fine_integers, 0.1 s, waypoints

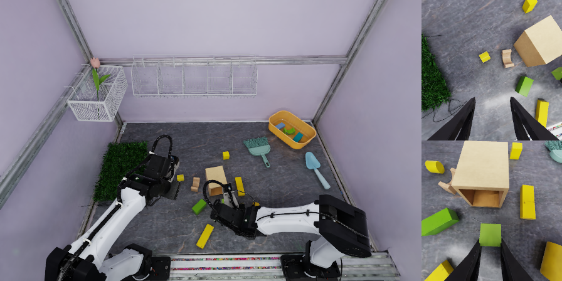R 211 -12 51, 66 16 -73, 23 -97 0, 29. L 258 208 138, 45 -16 -88, -35 -94 -1, 55. Camera -126 59 878, 64 -1 -77, -1 -100 0
21068,-1229,5125,-28270,-3251,-11079,2917,25822,20779,13807,29190,-5292,7491,5528

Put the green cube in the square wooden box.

22478,-769,4523,-28497,-2648,-11654,1810,25865,20764,13838,29251,-5248,7577,5490
